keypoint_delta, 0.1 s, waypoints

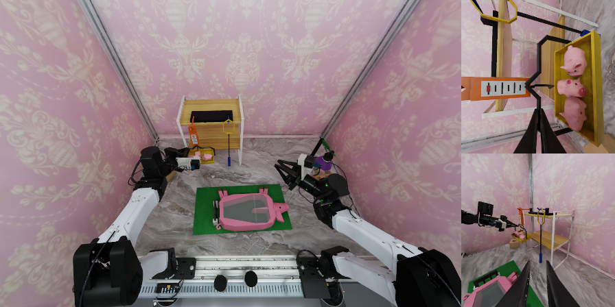R 190 506 358, -78 -12 61, 62 1 79, 25. L -196 535 458, 40 26 88, 3 96 -29, 6. Camera 797, 0 77 63, 100 0 0

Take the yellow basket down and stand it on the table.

R500500500500500501500500501 L499516480496504499496515498
